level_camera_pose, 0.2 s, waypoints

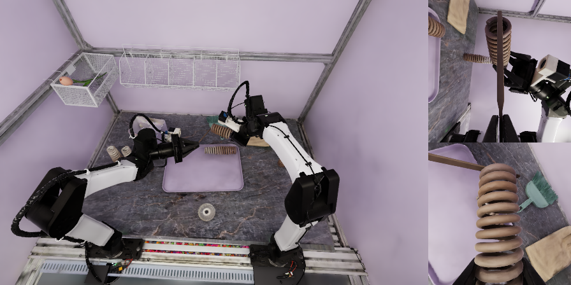R 91 603 513, -39 80 45, 46 -24 85, 45. L -66 588 447, 94 11 31, 7 -99 14, 5. Camera 824, 1 79 62, 100 -1 0
R523651378461580545546476585045 L484647362594511531507401514005

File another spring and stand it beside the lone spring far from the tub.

R523651378461580545546475585000 L484647361595511531507401514000
